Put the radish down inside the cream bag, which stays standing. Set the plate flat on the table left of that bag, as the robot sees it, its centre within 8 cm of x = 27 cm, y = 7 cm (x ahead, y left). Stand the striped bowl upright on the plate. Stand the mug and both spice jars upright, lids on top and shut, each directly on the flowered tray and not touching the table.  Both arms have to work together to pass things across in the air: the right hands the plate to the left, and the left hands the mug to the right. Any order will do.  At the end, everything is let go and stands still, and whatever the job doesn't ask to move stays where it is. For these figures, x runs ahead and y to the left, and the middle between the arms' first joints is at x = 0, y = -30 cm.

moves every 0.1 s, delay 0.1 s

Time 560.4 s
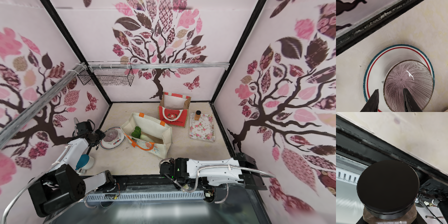C552 R525685259512598483588498548043 L377675329475586545557476579033

R522500543514503504490 L500493483495488502500
R518498535512500503490 L498491486497490503500
R516497536513499503490 L497491486497489503500
R515498539513499503490 L497492485497488503500
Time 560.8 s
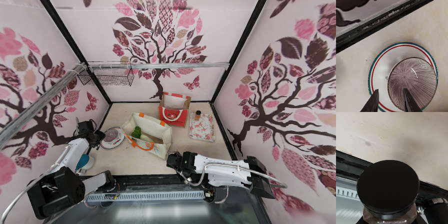C552 R530686269508599491591496541043 L377674326471587539551479584033

R518499546515501504490 L497492484496487504500
R512498539514499504490 L497492486497489504500
R509497540515498504490 L496492486497488504507
R508496544516498504490 L495493485497487504507
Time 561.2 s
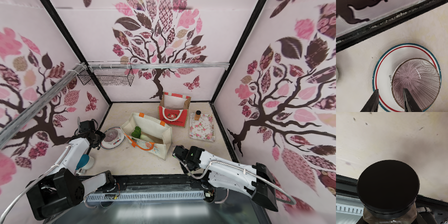C552 R537686280507600500593494536043 L377674324466588534543482589035

R511496550518500505490 L495492484497486504500
R508495542516499504490 L496493485497489504500
R508493543517498504490 L496494484497488504508
R508492547518499504490 L496494483497488505508
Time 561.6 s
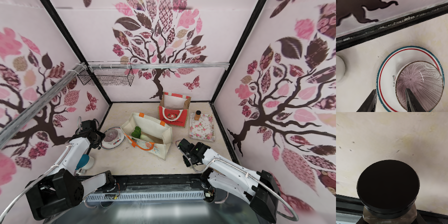C552 R541686290505599509594493532043 L376673322461588529534485593041

R512492553520501504490 L495493483497487505505
R508491545518500503490 L495493484497489504500
R508490546518499503490 L495493484497488505508
R510488549519499504490 L495494483496487505508
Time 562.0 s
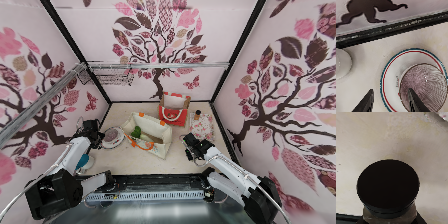C552 R546686301504598518596491527043 L376673319457587524525486596049

R514487555521501504490 L495494481495486505500
R509488546519500503490 L495495483495488504500
R508487546519499503490 L495496482495488505508
R510486549519499504490 L495497480494488505508
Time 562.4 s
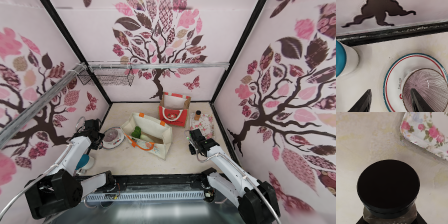C552 R552685312503596529597490522043 L375671317453586518515488598056

R515485555521501504490 L495497479494487505505
R511485548519500503490 L495497481494489505500
R510484548520499503490 L495497481494489505508
R513482551522500503490 L495496480494489505508
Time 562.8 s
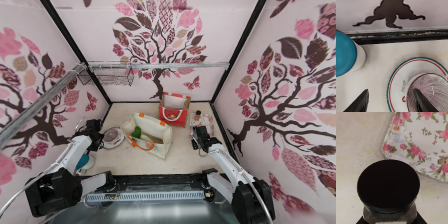C552 R557685322503592538598490518043 L375671314449585512506490599064

R519482556523502503490 L494495479494487505505
R514481548521501502490 L494496481494489505500
R514480550522500502490 L494496480494489505508
R516478552524500503490 L495496479493489505508
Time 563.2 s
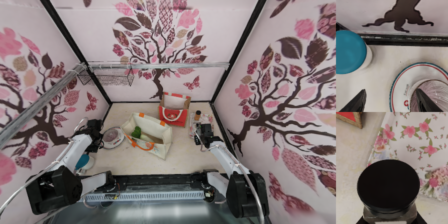C552 R563685331502588547599490513043 L373671311447584505496491600071

R523479556525502503490 L494495478493488506505
R518478548522501502490 L495495480494490505500
R518476550524500501490 L495495479493490506509
R520474552525500501490 L494494478493489506508
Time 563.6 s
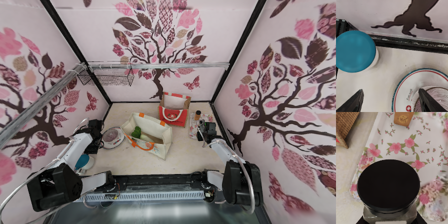C552 R570686341502583556599492508043 L372671309445583498486493599079

R526474557527502501490 L494494477492488506505
R521473549524501500490 L495494479493490505500
R521469551526501500490 L494494478493489505509
R524465554528501499490 L493494476493489506508
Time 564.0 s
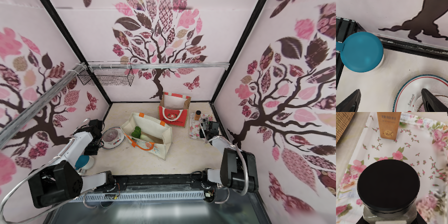C552 R577688350502577564600495503043 L372671306443582492477494597087

R530465559530502500490 L493494475492488506505
R525462553527501499490 L494494477492490505500
R525457556530501498490 L493493476492489505500
R526457557530502498490 L492493475492488506500
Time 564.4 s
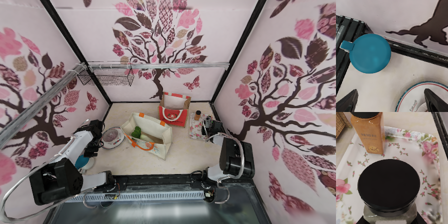C552 R583689359502569572600497499043 L371671304443581486468494595093

R529460558530502499490 L492493474491487506500
R528458559531503499490 L492493471490485507500
R523456555530503499490 L492493471490485507500
R516456547528502499490 L493493472491487506500
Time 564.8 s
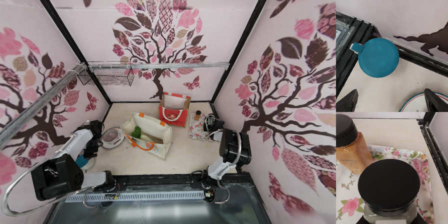C552 R590690370504559581600499496043 L369671300443578476457496590093

R511458542526501499490 L493495473491488506500
R509458539524501498490 L494496475491489505500
R507459537523501498490 L494498476491490505500
R505461532521501498490 L496499479491493504500
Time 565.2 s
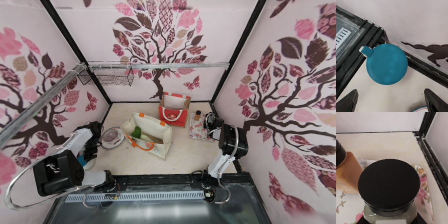C552 R593690378504550586600501494043 L367672296444576468446496584093

R504464528520501498490 L497499481491496504500
R503467525519501498490 L498500482491498503500
R501467524518501497490 L498501482491499502500
R502468520516500497490 L499502482491499502500
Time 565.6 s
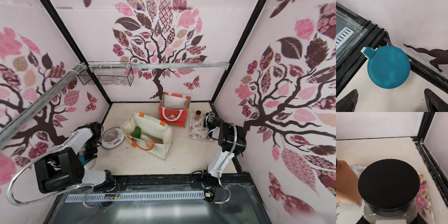C552 R593690382505546589600503493043 L366673295444575465443495582093

R503469517515500497490 L499503483491500502500
R505470516514501497490 L499503484491500501500
R504470515513501497490 L500501484491500501500
R504469515513501497490 L500499485492500501500
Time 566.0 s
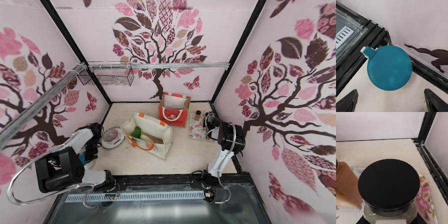C552 R593690383505544590600503493043 L366674295444575465442495581093

R504469515513501497490 L500498484491501501500
R504470514513501497490 L500498484491501501500
R504470515513501497490 L500498483491501501500
R504470514513501497490 L500497483491500501500
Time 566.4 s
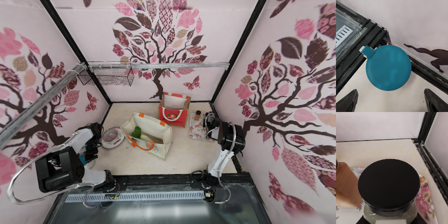C552 R593690383505544590600503493043 L366675295444575465442494581093

R504470514513501497490 L500497483491500501500
R504469514512501497490 L500497483491500501500
R504470514512501497490 L501497483491501501500
R504470514512501497490 L501497483491501501500
R504470514512501497490 L500497483491500501500
R504470514512501497490 L500497483491500501500
R504470514512501497490 L500497484491500501500
R504471513512500497490 L500496484491501501500
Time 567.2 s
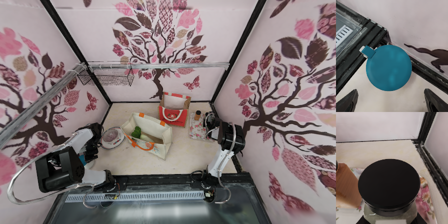C552 R593690383505543590600503493043 L366675295444575465442494581093

R503475511510500497490 L500496484491501501500
R501482507508500498490 L500497484491501501500
R501487505506500499490 L500496484491500501500
R500488504505500499490 L500496484491500501500
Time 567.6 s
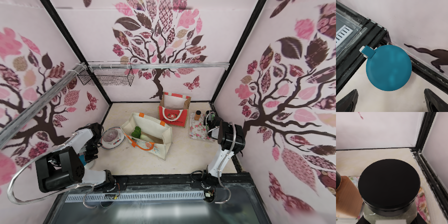C552 R594686385506537593600502493043 L366675295444575465442494581093

R500489504504500499490 L500496483491500501500
R500490503504500499490 L500496484491501501500
R500490503504500499490 L500496484491501501500
R500490503504500499490 L500497483491501501500
R500490503504500499490 L500496483491500501500
R500490503504500498490 L501497483491500501500
R500491503504500498490 L501496483491500501500
R500492503503500499490 L500496483491501501500
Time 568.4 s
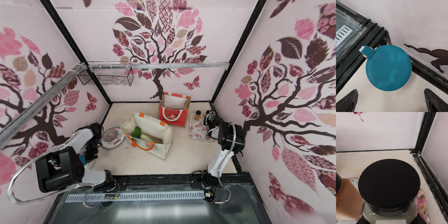C552 R594685386506536593600502493043 L366675295444575465442494581093

R500494502 L500496483491501501500
R500495502 L501496483491501501500
R500495502 L501496483491500501500
R500496501 L499500483490500501500
R500498501503500499490 L498504482489500501500
R500500501504500500490 L496510481487499502500
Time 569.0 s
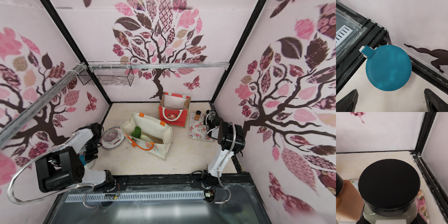C552 R594684386506535594600502493043 L366675295444575465442494581093

R500504500504500500490 L494515480486499502500
R500509499503500501490 L494518482487499502500
R500511497503500501490 L494519484489500503500
R500511496 L494518486491500503500
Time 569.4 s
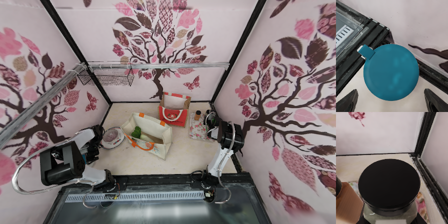C552 R594684387507531595600502493043 L364681294445573460440499580093

R499511496 L494517486492500503500
R499510495 L493514486493499503500
R499511495 L493512485493499503500
R499511495 L492509484493498503500
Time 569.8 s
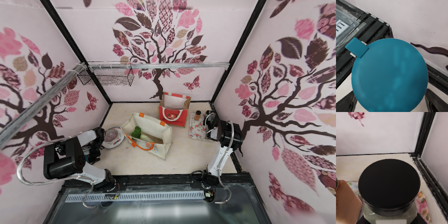C552 R594686387507529595600502492043 L363688293444572458439499579093

R499512494 L492508482492498502500
R499513494 L492506482491497502500
R499512494 L493505481491498502500
R499511494 L495502482491499501500
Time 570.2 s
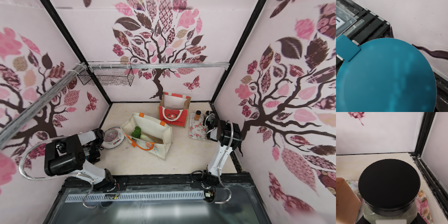C552 R594688387507529596600502492043 L360692292445572457436497576093

R499511494 L496501482491499501500
R499510494 L496501482490499501500
R499511494 L497502482490499501500
R499511494 L497501482490499501500
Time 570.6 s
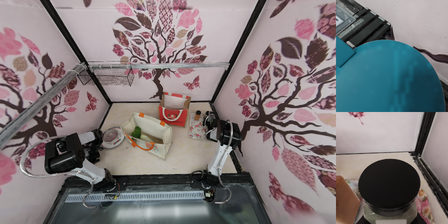C552 R594689387507528596600502492043 L358694292446571455433496574093

R499511494 L497500482491499501500
R499510494498500501524 L498498482491500501460
R499509494498500501524 L500497483491500500460
R499508494498500501522 L501497484490501500460
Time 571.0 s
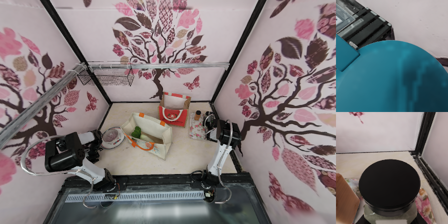C552 R594689387507528596600502492054 L357695291446571454432495573081

R499510494 L502497484490501500460
R499511493497500502500 L502497484490501500460
R499511493497500502500 L502497484491501500490
R499512493497500501500 L502497484491501499490
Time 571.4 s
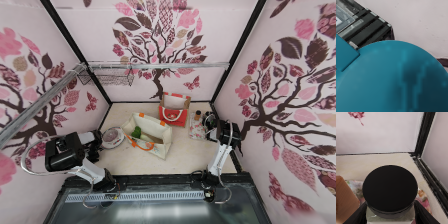C552 R595688388507527596600502492065 L357695291446570454432495573081

R499512493496500501500 L503497484491501499490
R499513493496500501500 L503497485491501499490
R499513493496500501500 L503497485491501499490
R499513493496500501500 L503497485491501499490
R499514493496500501500 L503497485491501499490
R499513493496500501500 L503497484491501499490
R499513493496500501500 L503497485491501499490
R499514493496500501500 L503497485491501499490
R499514493496500501500 L503497485491501499490
R499514493496500501500 L503497485491501499490
R499514493496500501500 L503497485491501499490
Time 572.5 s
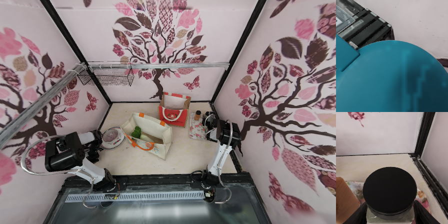C552 R595688388507526596600502492065 L357695290446570454432496573081

R499514493496500501500 L502497487492501499490
R499513493496500501500 L502497490494501499490
R499512493496500501500 L501498494496500500490
R499512494496500501500 L501498496
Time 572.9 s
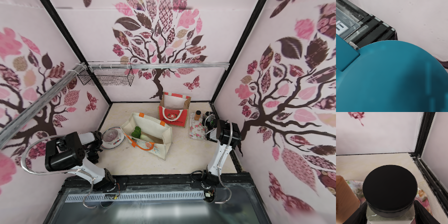C552 R594689387507527596600502492065 L357694288446568450432500574081

R499511494496500501500 L500498497
R499511494496500501500 L501498498
R499511494496500501500 L501498499
R499511494496500501500 L500499499
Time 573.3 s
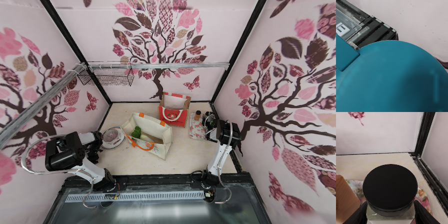C552 R594689387507527596600502492065 L357694287446567449433501574081

R499511494497500501500
R499510495497500501500
R500508497
R500506498
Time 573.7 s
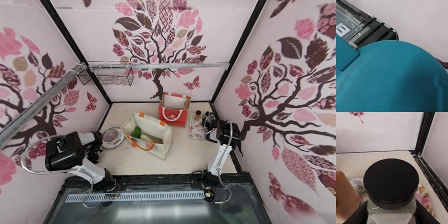C552 R594690386507528596600503492065 L357694287446567449433502574081

R500506498
R500506498
R500505495 L500494502501500500490
R500504492497500501500 L500488504503500500490
R500501487496500501500 L500475505503501500490
R499496484496500500500 L499461507504501501490
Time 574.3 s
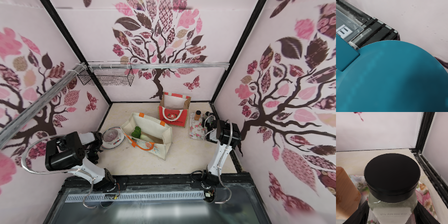C552 R594692385507530595600503492065 L358694286446566448433504574081

R498483476495499500500 L501458511505509501490
R499470470494499500500 L505462511503516500490
R501470474496499499500 L507475507501516499490
R502471478494499499500 L508480507499520499490
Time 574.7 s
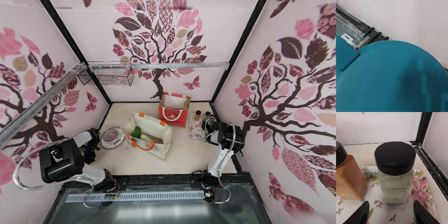C552 R593688377506536593600504492065 L358683289442568455438498578081

R500479479491499500500 L508483507498524499490
R494478475491497500500 L509481511499528500490
R490473473494494499500 L508479516501530501490
R482476472495490499500 L507480519502530502490
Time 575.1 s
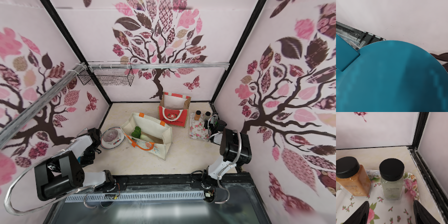C552 R593678372506539592600503492065 L362678289435569468457502590081

R475480473495486499500 L507482519501530502490
R470483474496483498500 L508483520502530502490
R468483475496482498500 L510484522502531501490
R467484475497482497500 L511486523503531500490
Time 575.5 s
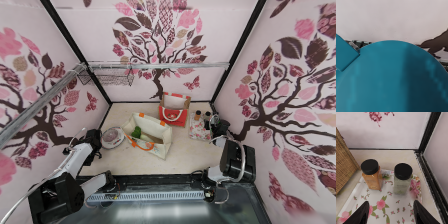C552 R586669365497540592600501503065 L365673292428568486484503599081

R466484475498481497500 L513487525503532500490
R465486474498481497500 L514488525504532499490
R464487474498481498500 L515488527504533499490
R464487474498481498500 L516488527505533499490
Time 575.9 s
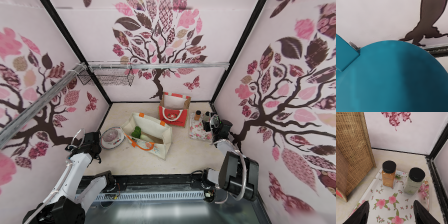C552 R579663359484540591598497518065 L369670294428569505511505599081

R462487474498480498500 L518488528505534499490
R462486473499480498500 L520488529506534499490
R462484473500480498500 L521486530506535500490
R463481473501480498500 L522486530507535500490
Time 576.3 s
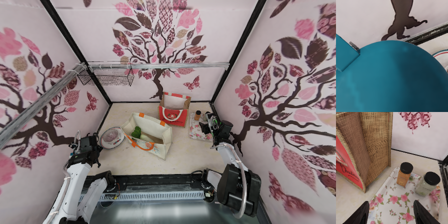C552 R569659353471541587594495534065 L374669296434571524539506592081

R463479474501479498500 L522484530508535500490
R463478474501479498495 L524485529508535500490
R463475474502480498495 L525483529509535500490
R464475472503480498495 L528483528510536500490
